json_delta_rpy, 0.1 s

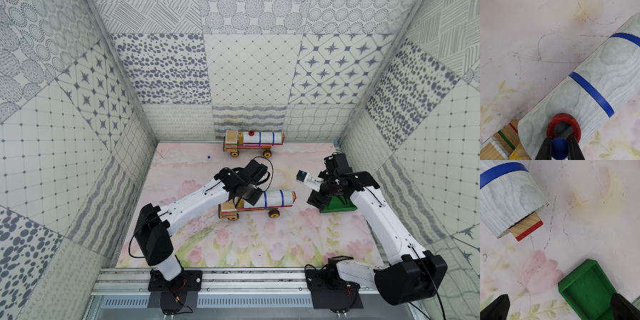R 280 -246 197, 37 16 -91, 83 -50 25, 87. L 281 3 191, 37 -29 -88, -63 -78 -1, 14. Camera -112 59 894, 63 -1 -78, -1 -100 0

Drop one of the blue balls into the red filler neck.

{"right": {"grip": 1.00}, "left": {"rotation": {"roll": 0.0, "pitch": -0.2, "yaw": 0.0}, "grip": 0.00}}
